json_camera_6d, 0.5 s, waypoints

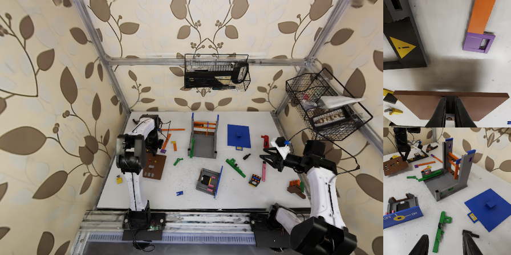R 337 120 734, -69 -17 70, 64 -60 49, 37. L -220 149 942, -8 76 64, 99 15 -6, 12. Camera 889, -1 -63 -78
{"right": {"position": [0.337, 0.120, 0.734], "rotation": [-0.332, -0.784, -0.525, 0.638, -0.597, 0.487], "gripper": 0.037}, "left": {"position": [-0.220, 0.149, 0.942], "rotation": [0.139, -0.628, 0.765, 0.987, 0.147, -0.059], "gripper": 0.012}}

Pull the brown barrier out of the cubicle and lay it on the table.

{"right": {"position": [0.337, 0.120, 0.733], "rotation": [-0.329, -0.783, -0.528, 0.636, -0.597, 0.490], "gripper": 0.037}, "left": {"position": [-0.222, 0.183, 0.935], "rotation": [0.138, -0.511, 0.848, 0.989, 0.112, -0.094], "gripper": 0.000}}
